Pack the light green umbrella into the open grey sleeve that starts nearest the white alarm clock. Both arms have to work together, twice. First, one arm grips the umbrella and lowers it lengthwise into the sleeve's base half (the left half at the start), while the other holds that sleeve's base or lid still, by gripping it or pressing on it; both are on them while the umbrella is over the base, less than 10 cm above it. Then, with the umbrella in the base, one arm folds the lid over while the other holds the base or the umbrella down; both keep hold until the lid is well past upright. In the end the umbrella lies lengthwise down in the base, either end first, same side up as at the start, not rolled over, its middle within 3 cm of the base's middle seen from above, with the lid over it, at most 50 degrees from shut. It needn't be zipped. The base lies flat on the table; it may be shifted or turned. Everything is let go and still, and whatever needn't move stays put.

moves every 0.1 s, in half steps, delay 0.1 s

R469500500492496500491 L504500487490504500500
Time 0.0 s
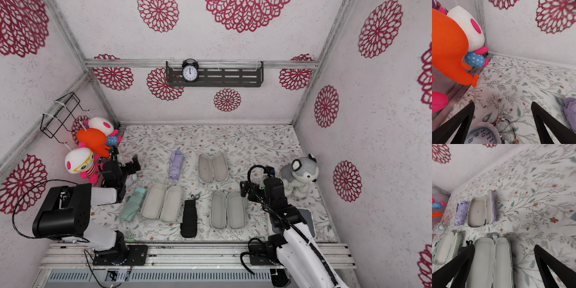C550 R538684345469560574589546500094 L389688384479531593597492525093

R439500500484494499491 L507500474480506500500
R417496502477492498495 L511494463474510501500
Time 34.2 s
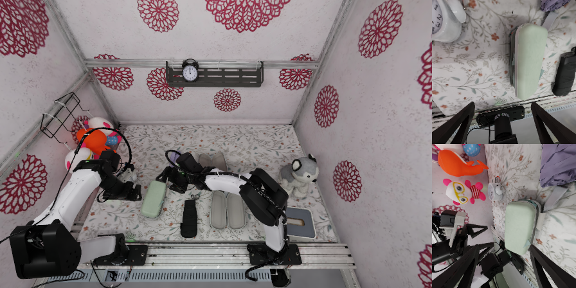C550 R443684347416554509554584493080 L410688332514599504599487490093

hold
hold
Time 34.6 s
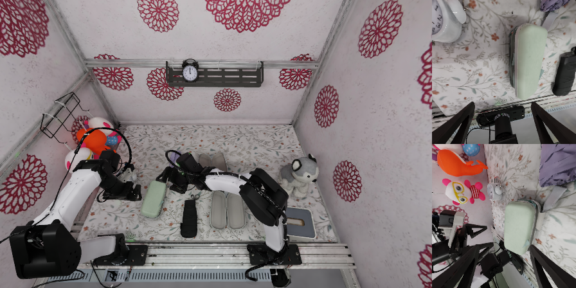C550 R443684347417554509554584493080 L410688332514599504599487489093

hold
hold
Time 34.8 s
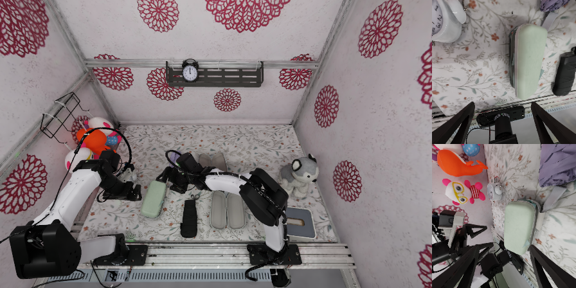C550 R443685347417554509554584493080 L410688332514599504599487489093

hold
hold
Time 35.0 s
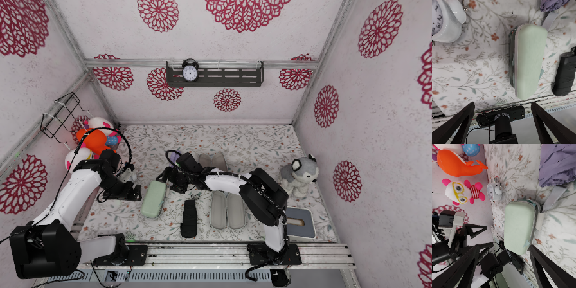C550 R443685347417554509554584493080 L410688332514599504599487489093

hold
hold
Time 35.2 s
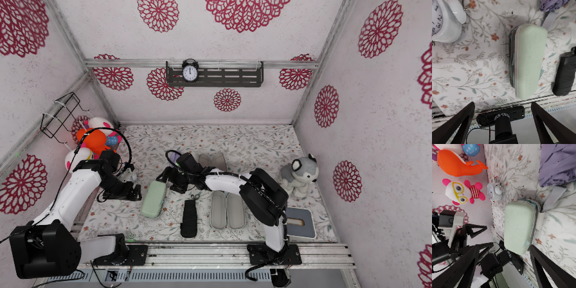C550 R443685347417554509554584493080 L410688332514599504599487489093

done
